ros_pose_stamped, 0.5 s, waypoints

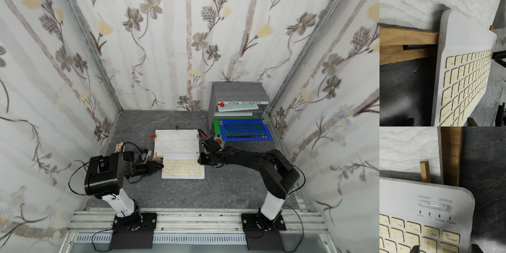R 303 -27 39, 27 35 -90, 9 -94 -34, 40. L 267 219 28, 34 -82 -46, -6 -51 86, 41. Camera -107 61 878, 63 -1 -78, 0 -100 2
right_pose: {position: {x: 0.3033, y: -0.0274, z: 0.0395}, orientation: {x: -0.974, y: -0.020, z: -0.142, w: 0.176}}
right_gripper: {position: 0.0400}
left_pose: {position: {x: 0.2671, y: 0.2192, z: 0.0282}, orientation: {x: 0.853, y: 0.057, z: 0.165, w: 0.491}}
left_gripper: {position: 0.0411}

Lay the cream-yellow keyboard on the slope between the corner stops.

right_pose: {position: {x: 0.2997, y: -0.0279, z: 0.0344}, orientation: {x: -0.975, y: -0.021, z: -0.135, w: 0.173}}
right_gripper: {position: 0.0398}
left_pose: {position: {x: 0.2688, y: 0.1974, z: 0.0254}, orientation: {x: 0.851, y: 0.054, z: 0.158, w: 0.498}}
left_gripper: {position: 0.0404}
